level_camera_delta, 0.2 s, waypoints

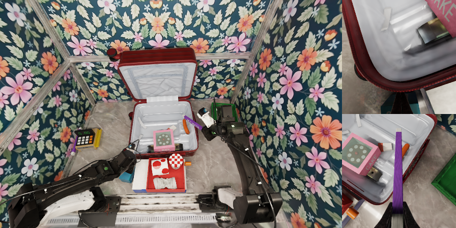R 164 655 431, -33 79 52, 82 -4 58, 14. L -243 817 337, 9 79 61, 94 14 -32, 0. Camera 897, -1 77 64, 100 2 0

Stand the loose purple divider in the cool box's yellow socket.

R381491455492430497486 L506418486495493489503
